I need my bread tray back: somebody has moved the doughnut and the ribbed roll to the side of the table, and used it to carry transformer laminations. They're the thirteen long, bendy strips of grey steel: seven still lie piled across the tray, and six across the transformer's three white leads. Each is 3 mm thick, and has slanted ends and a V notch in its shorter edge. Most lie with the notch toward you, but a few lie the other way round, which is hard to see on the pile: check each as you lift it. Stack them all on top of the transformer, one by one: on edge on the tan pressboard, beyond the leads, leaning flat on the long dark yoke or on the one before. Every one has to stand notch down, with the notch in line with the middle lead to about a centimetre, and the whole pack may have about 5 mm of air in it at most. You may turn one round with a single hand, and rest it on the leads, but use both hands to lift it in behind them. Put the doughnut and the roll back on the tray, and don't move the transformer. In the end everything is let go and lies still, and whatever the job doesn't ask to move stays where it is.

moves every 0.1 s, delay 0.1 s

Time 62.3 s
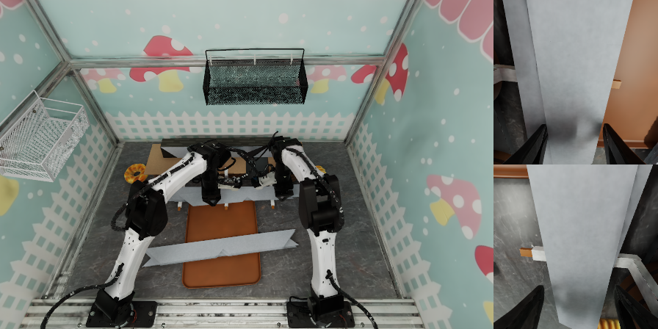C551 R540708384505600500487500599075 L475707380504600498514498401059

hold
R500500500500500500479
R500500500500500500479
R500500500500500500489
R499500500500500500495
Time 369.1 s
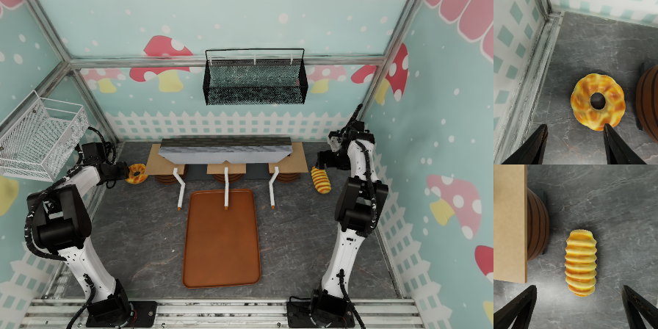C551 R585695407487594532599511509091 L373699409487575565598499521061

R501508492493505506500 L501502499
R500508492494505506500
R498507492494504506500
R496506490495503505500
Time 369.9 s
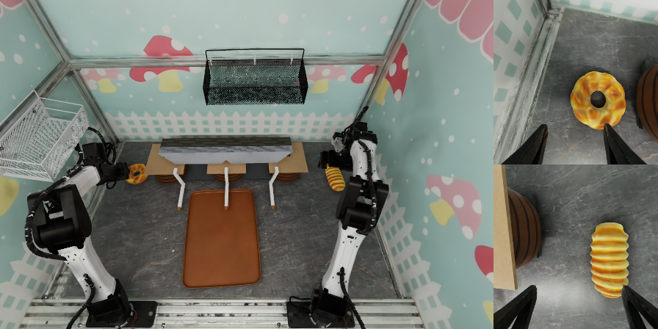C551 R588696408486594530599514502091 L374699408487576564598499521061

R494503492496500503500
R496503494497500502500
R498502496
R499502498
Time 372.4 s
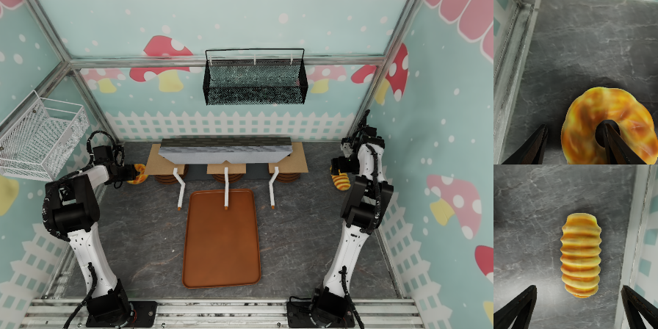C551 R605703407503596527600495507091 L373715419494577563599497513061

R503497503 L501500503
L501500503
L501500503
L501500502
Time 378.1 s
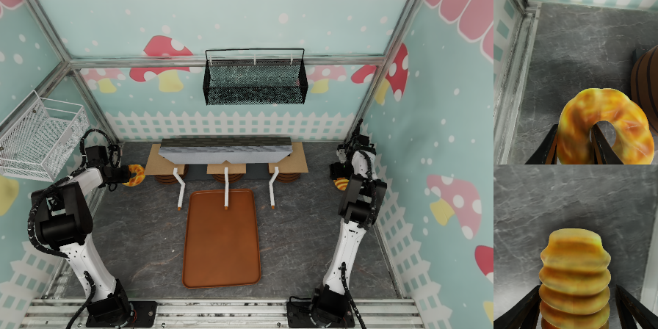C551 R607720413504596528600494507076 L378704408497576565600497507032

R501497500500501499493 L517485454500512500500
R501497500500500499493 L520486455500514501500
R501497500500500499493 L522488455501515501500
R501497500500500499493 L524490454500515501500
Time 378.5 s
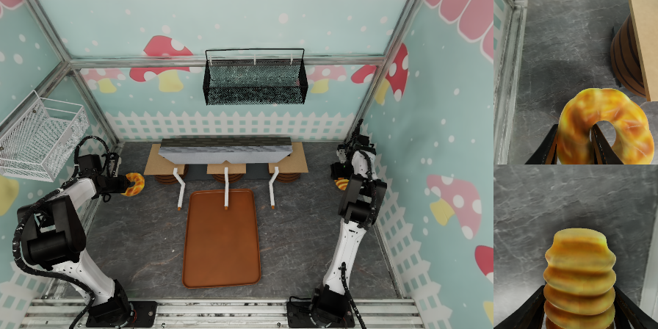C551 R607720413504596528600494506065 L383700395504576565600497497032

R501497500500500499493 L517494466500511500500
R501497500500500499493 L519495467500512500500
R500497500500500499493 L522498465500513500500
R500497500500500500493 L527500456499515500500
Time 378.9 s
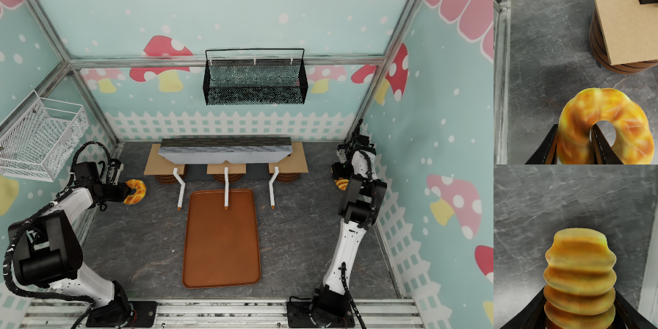C551 R607720413504596528600494506059 L388698385511576564599498485032

R500497500500500500495 L533498457500517500500
R500497500500500500506 L536499460500517499500
R500498500 L540501462499518499500
R500497500 L544504463498518499500
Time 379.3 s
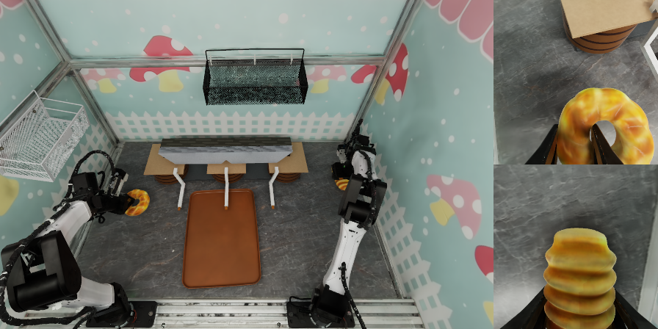C551 R607720413504596528600494506058 L396696374519575563596499473032

R500497500 L547504465498518499500
R500497500 L546505465498517499500
R500498501 L532505474498512499500
R500498502 L532506474498512499500
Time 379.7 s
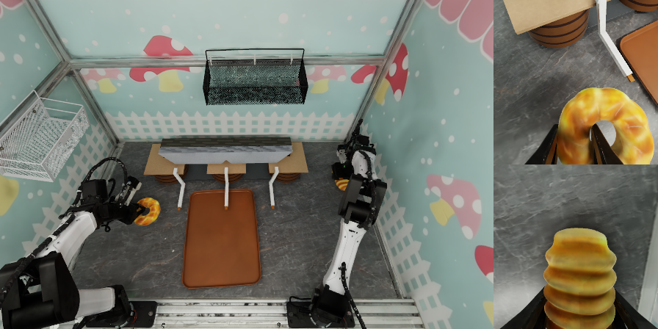C551 R607720413504596527600494506058 L409696365529575559590499457032

R500497502 L535507474498512499500
R500498503 L543507469498515499500
R500498502 L531506476498511499500
R500498502 L529506477497509499500
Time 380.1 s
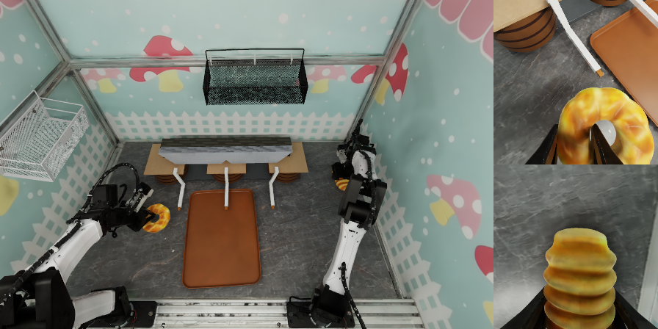C551 R607720413504596527600494506058 L421696360536575555584500445032

R500499502 L532508476497510499500
R500499502 L540509471497512499500
R500499502 L528508476497508500500
R500499502 L525508478497506500500
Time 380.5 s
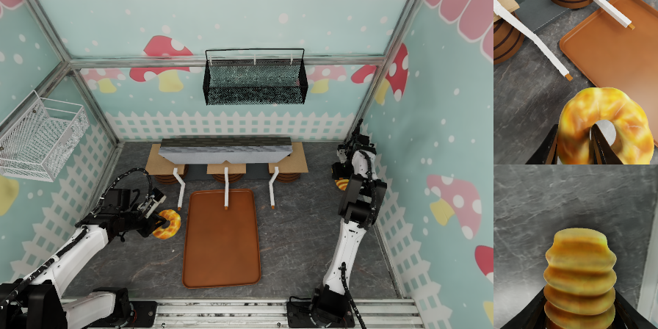C551 R607720413504596527600494506058 L432696354545574550575499434032

L527509478497506501500
L534511474497509501500
L523509481498506501500
L521508483499504501500
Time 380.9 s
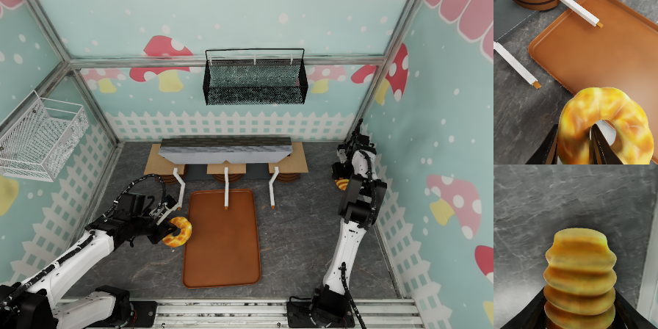C551 R607720413504596528600494506058 L443697348550575543567498426032

L525507483500505501500
L534507479500508501500
L522506485500505500500
L519510487500503500500
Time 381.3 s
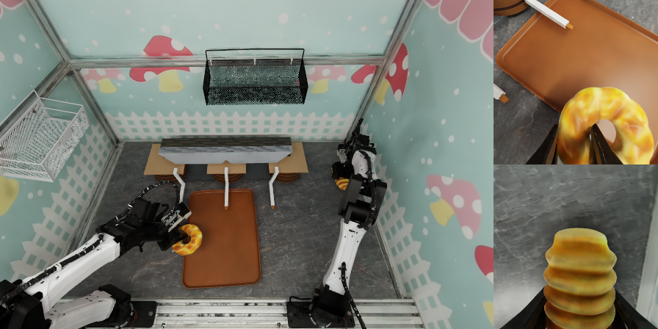C551 R607719413504596528600494506058 L454698342554576537559497419032

L522516485500503501500
L530520480500506501500
L528525482500506501500
L520526488501503501500
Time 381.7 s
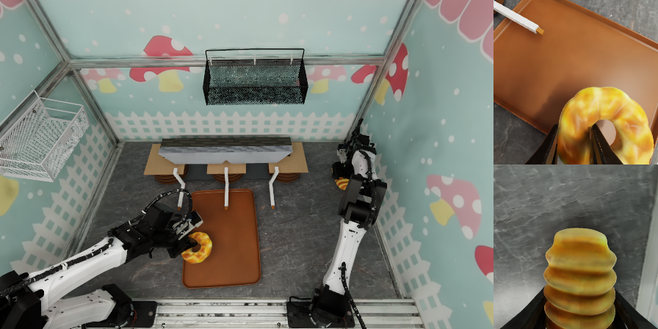C551 R607719413504596528600494506058 L463701336557576531552497414032

L515524493502501500500
L512519495
L510515498502500499500
L508512498
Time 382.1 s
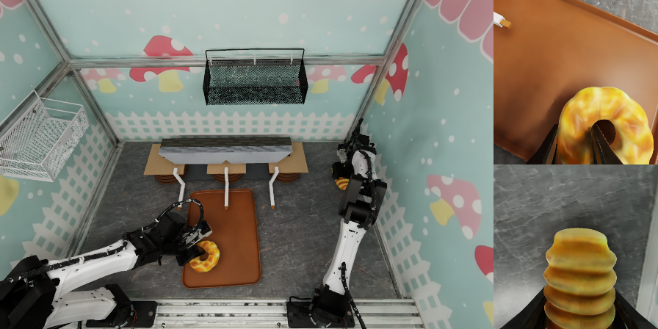C551 R607719413504596528600494506058 L469708332558577528548497412031

L504509499
L501510499
L498512500
L497515499
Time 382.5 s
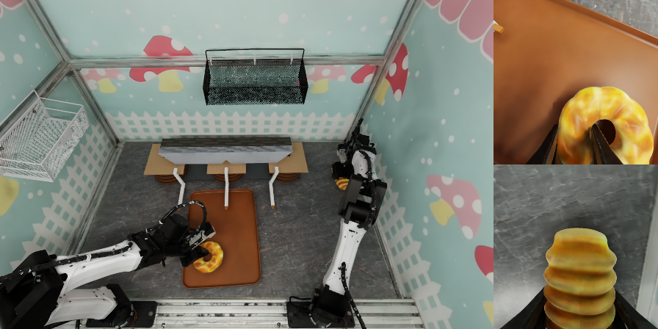C551 R607719413504596528600494506058 L471710332559576529547497412031

L496516498
L496514498
L497512499
L497509499
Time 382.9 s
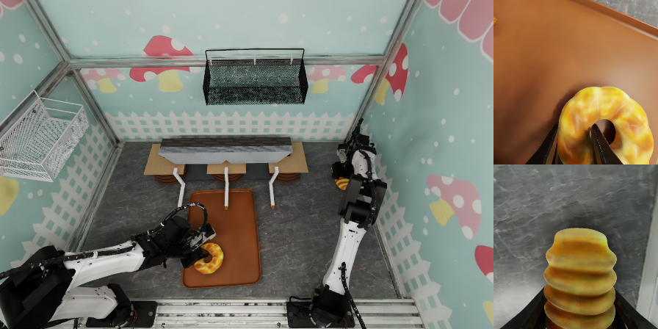C551 R607719413504596528600494506058 L471713332558576529547497412031

L497507499
L496506498
L496506497
L495507497
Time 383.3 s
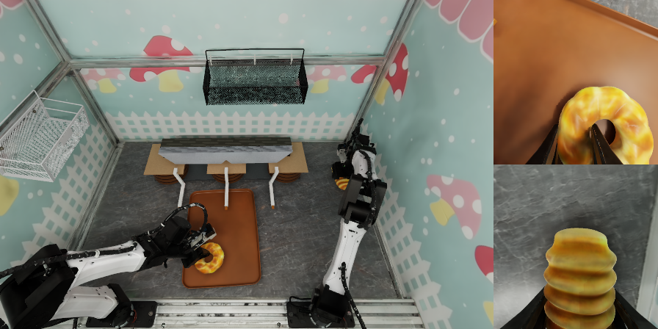C551 R607719413504596528600494506058 L471713332559575529547497412031

L496505497
L497503498
L498502498
L498502499
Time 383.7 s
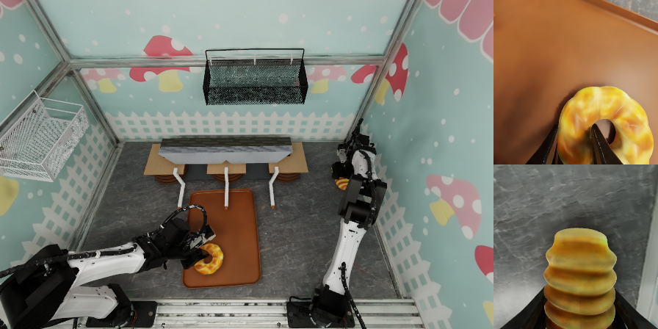C551 R607719413504596528600494506058 L471714332558575530548498412031

L499501499
hold
L499501499
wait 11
R500486495 L499501499500500500523
R499471491 L499501499500500500523
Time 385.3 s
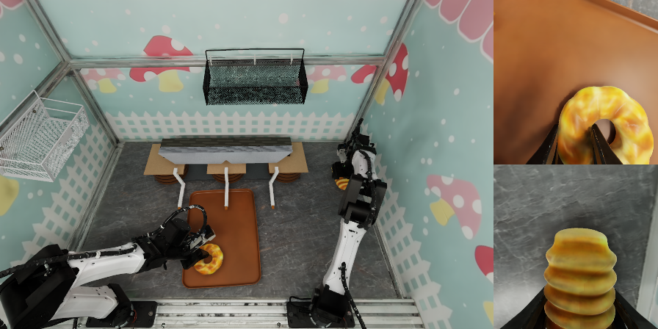C551 R607719413504596528600494506058 L470715332558576530548498412040

R499459487 L499501499500500500513
R492455478501498499500
R486457470502496499500
R480467460501494499500 L501498501
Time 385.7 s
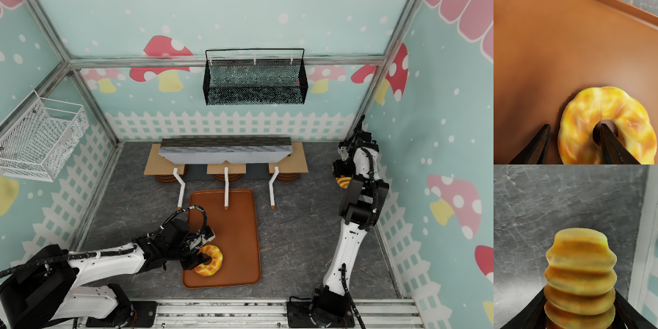C551 R605712410504596528600494506058 L470715331558576530548498412053

R476481461501493500500 L493487497
R474490464501491499500 L486476493
R472494467501490499500 L480467490
R470493468501490499500 L476467489
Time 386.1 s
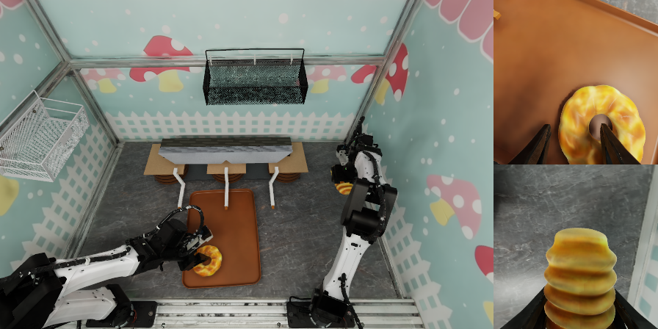C551 R598705396502596527599495511058 L468710330559575531549498413053

R470492469502490499500 L473469489498502502500
R470492469502490499500 L474468489497502502500
R468495469502489499500 L474465494
R467497469501489499500 L472467496498501500500
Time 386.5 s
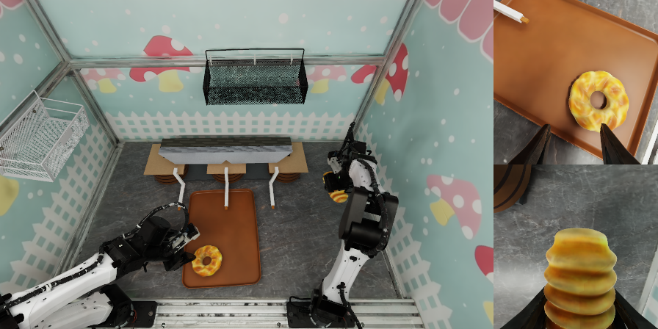C551 R588702386500596528598494520058 L459701328557575533551499414053

R466499469501489500500 L470469497
R464500472500489500500 L471471499498499500500
R463501474500489500500 L472470503499496500500
R461503475500489500500 L473469506499494499500
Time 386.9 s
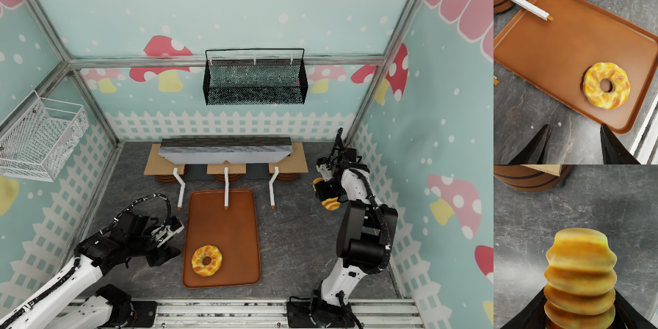C551 R576700377497596529595494530058 L448692329554576535556499417053

R460505476500490500500 L476471509500492498500
R460505477499490500500 L479474512500491498500
R460505479499491499500 L482476513501491498500
R461505480499492499500 L483478516501489498500
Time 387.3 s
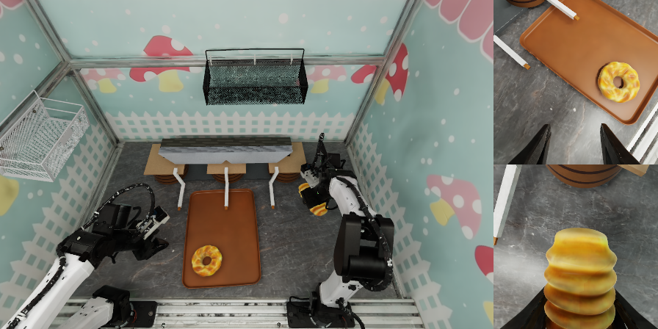C551 R562700371493595529590494542058 L438686333548577541567498426053

R462506480499493499500 L485479519501488498500
R464506480499493499500 L485481520501487498500
R464507482499493498500 L484482523502485498500
R464507482499494498500 L483483524502484499500
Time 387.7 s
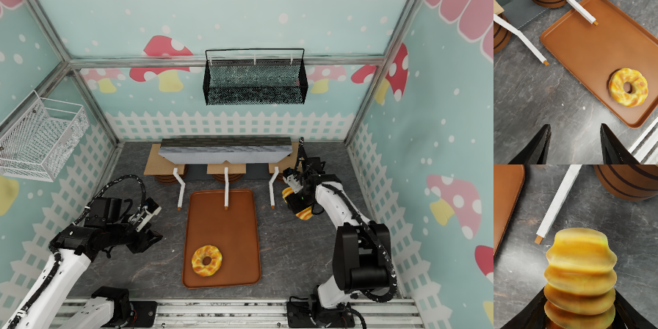C551 R547699366488595529585494553058 L433682337544577546575497434053

R464508483499494498500 L483483526503483499500
R465508483499495498500 L484482529504482499500
R466508485499495498500 L484482531505482500500
R466508486499495497500 L483481533505481500500
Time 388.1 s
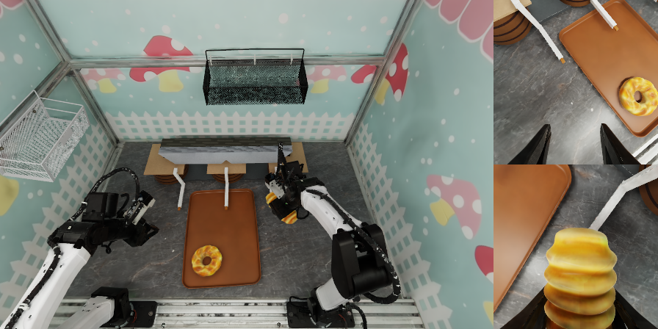C551 R533700361485595527578495562058 L428682341536579550584496447053

R466508486499495497500 L483481535506481500500
R466509487499495497500 L483482536506481500500
R465510489499495497500 L483482536507481500500
R465510492500495497500 L483483536507480500500
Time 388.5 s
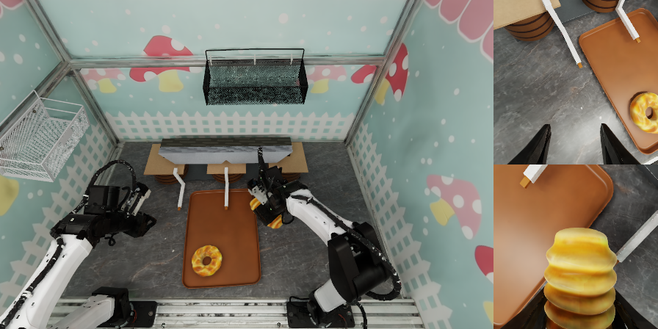C551 R519700356483595525572495570058 L424681348526580555592496461053

R463508494501495498500 L483482537507480500500
R462506494501495498500 L484482537507480500500
R463510494501495498500 L488482531507485499500
R464515494501495498500 L492483523508490499500
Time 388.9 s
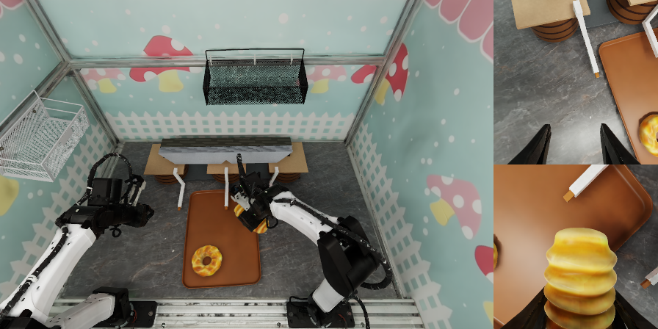C551 R505702351481595523564495576058 L420681355515580558597498478053

R466519493501496498500 L495484517507494499500
R471523495501497498500 L497484515507497500500
R476523498502498498500 L498485514507498500500
R482522501502499498500 L498485514507498500500
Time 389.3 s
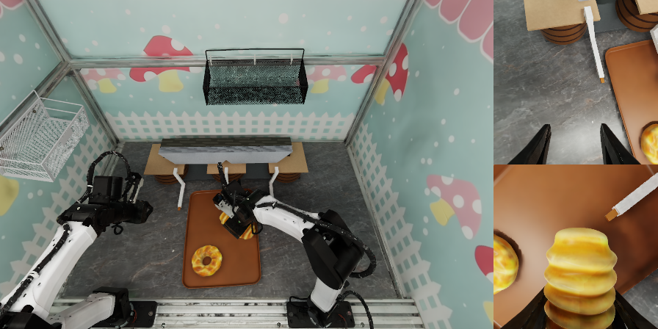C551 R494707347479596520558495581058 L418680357512579560598498483053

R485520503 L498486512506499500500
R488518503502500499500 L499491509504499500500
R491515503 L500496505
R495513504
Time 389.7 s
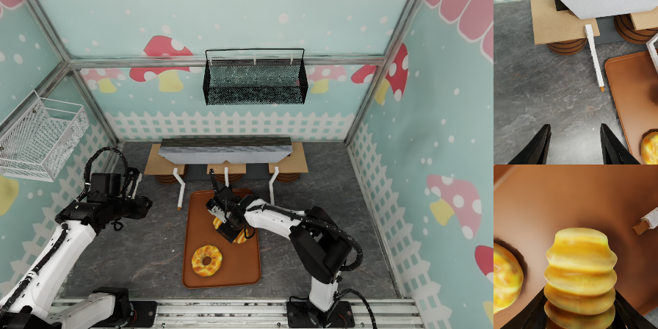C551 R488712346479596520556496583058 L418676360512576564599498484053

R499514504
R502517504501501497500
R504519502501501497500
R506520501501501496500
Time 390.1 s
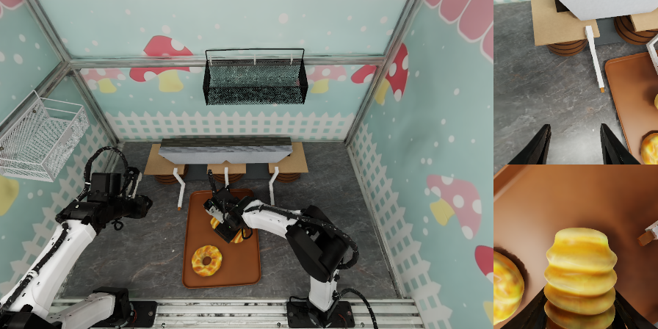C551 R486713347477595521556495583058 L418676360512576564599498484053

R507519500500501496500
R508518499500501496500
R508517498500501496500
R509515498500501496500
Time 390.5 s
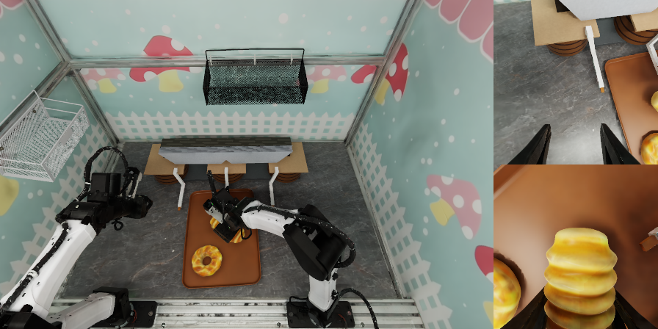C551 R485715347476595522556495582058 L418676360512576564599498484053

R509514498499501496500
R509514498499501496500
R509514498499501496500
R508513498499500496500
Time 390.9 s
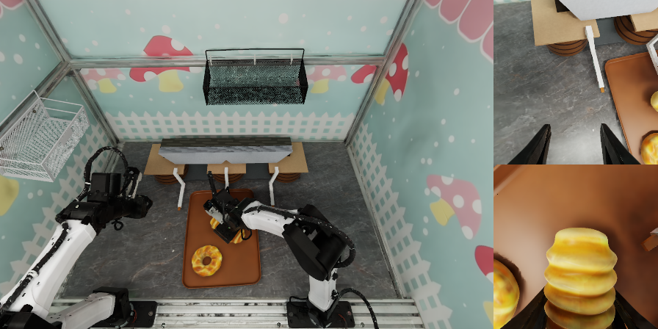C551 R486716347477595522556495582058 L418676360512576564599498484053

R506508499500500497500
R503503501
hold
hold
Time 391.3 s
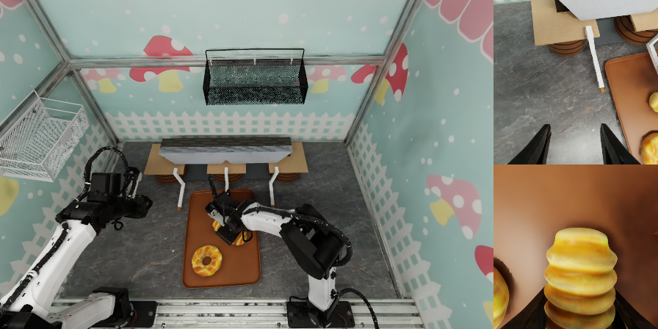C551 R487719347480596521557494582058 L418676360512576564599498484053

hold
hold
R500500500500500500530
R500500499500500500530
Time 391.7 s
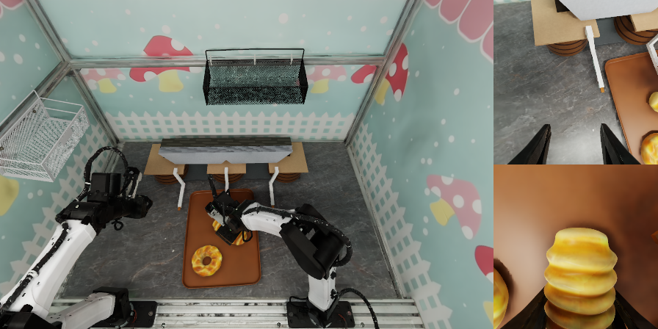C551 R487718347480596522557493582071 L418676360512576564599498484053

R500500499500500500517
hold
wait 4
R506478495
R512457490
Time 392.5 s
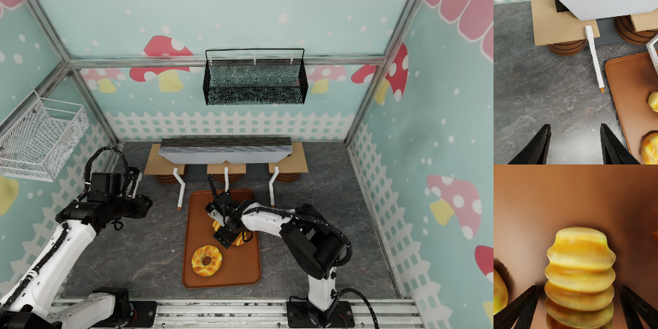C551 R488719347480596522557493582087 L418676360512576564599498484053

R522438488
R528427489
R539434495501502501500
R551446498500504500500
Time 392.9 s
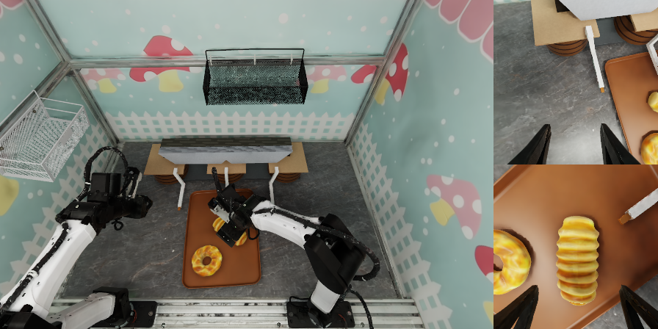C551 R494699344478594525557492582087 L418676360512576564599498484053

R555462500499507500500
R549471499499508501500
R543477498500509502500
R528488495498505501500
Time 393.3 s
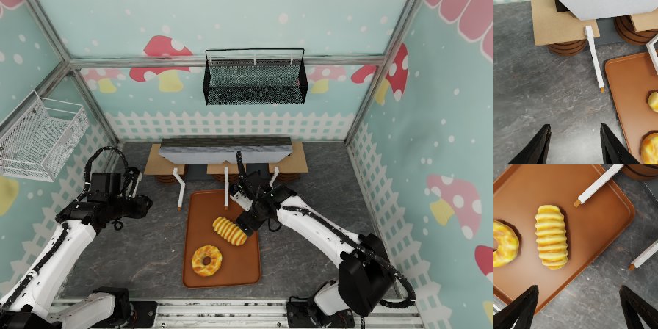C551 R509689347480593530565490575087 L418676360512576564599498484053

R528490497499507502500
R531490501500509503500
R539487504502512504500
R541485507504514505500
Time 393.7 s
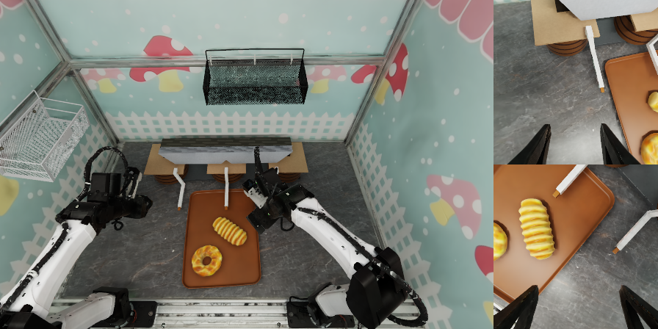C551 R519686348482593533573490568087 L418676360512576564599498484053

R539486507505514505500
R534490507504512504500
R534491509505513504500
R532492511506513505500
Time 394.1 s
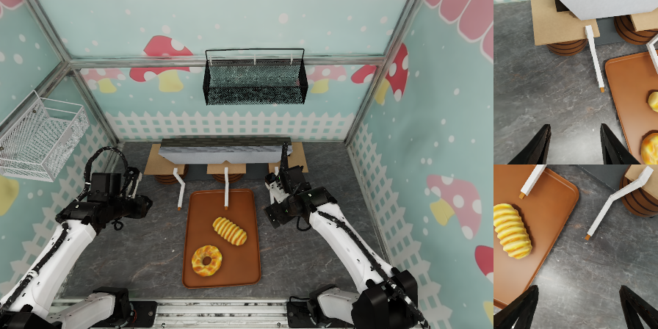C551 R533683351486591540584489553087 L418676360512576564599498484053

R529492512507512505500
R517492510506508504500
R512491510506506504500
R511492510506505504500
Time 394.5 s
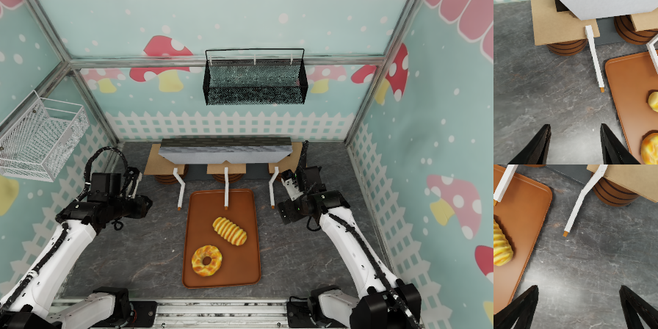C551 R542682354490589545590489541087 L418676360512576564599498484053

R514493510506506503500
R511493509505505503500
R508492508505504503500
R507492508505504503500
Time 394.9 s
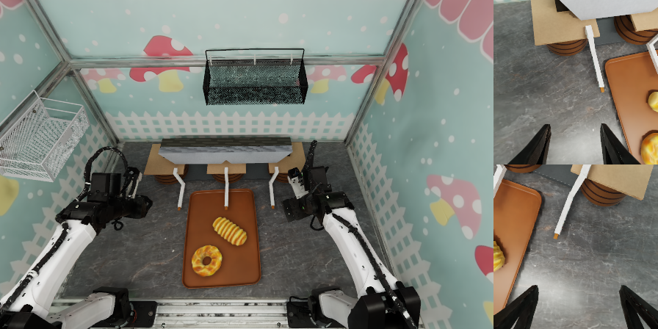C551 R547682356493588548593489535087 L418676360512576564599498484053

R507493507505504503500
R507493507505504503500
R507493507505504503500
R504492506505503503500
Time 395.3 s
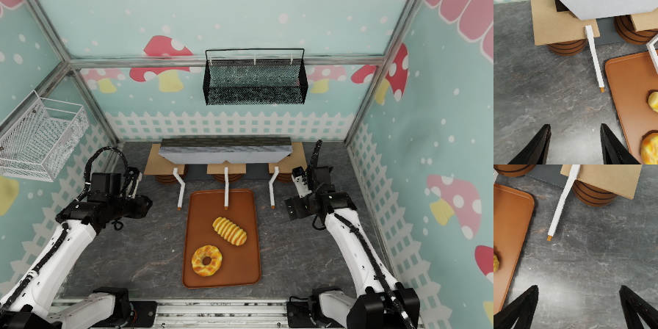C551 R549682357494587549594488532087 L418676360512576564599498484053

R501493505504502503500
R499493504504501503500
R499493504503501503500
R499493503503501503500
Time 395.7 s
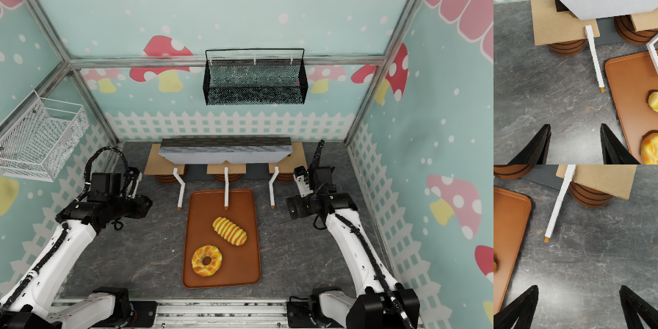C551 R550682358495586550595488530087 L418676360512576564599498484053

R499493503503501503500
R499493503503501502500
R499494503
R499496502
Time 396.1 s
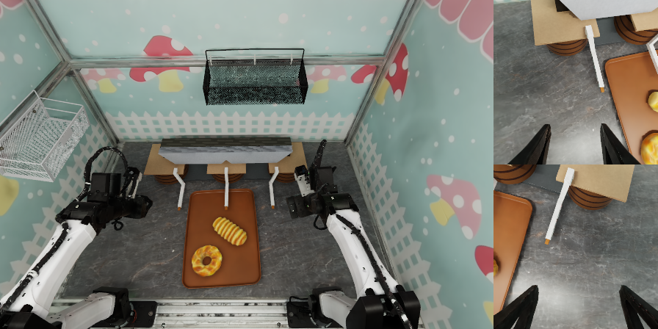C551 R550681358494585552595489529087 L418676360512576564599498484053

R499498502
R500498501
R500498501
hold
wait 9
